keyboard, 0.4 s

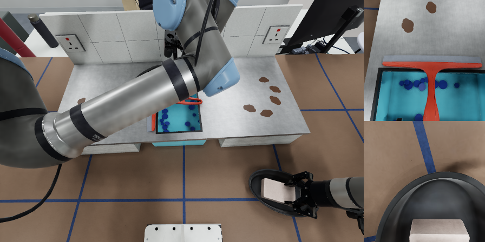R 380 676 67, -33 94 9, -27 0 -96, 58. L -7 462 401, -32 95 -4, -6 2 100, 80. Camera 700, -1 87 49, 100 1 0

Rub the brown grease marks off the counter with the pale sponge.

R> r12 x39
